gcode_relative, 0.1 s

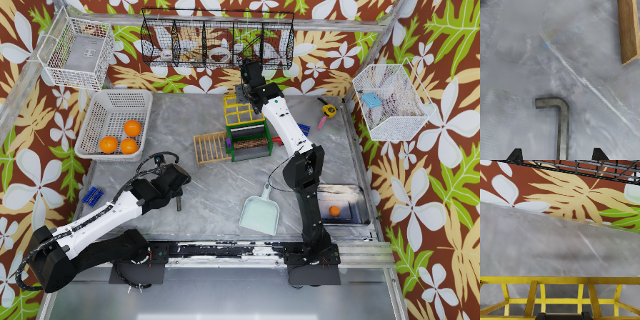R 554 -65 245, 72 15 -67, 20 -98 0, 22. L 223 209 126, 60 11 -79, 19 -98 1, 45. Camera -161 -26 981, 49 -2 -87, 0 -100 2

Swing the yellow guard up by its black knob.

T1 G91 G1 X2.2 Y0.7 Z-0.3 A0.0 B0.1 C0.0 S19.1
T2 G91 G1 X0.0 Y0.0 Z0.0 A0.0 B0.0 C0.0 S45.9
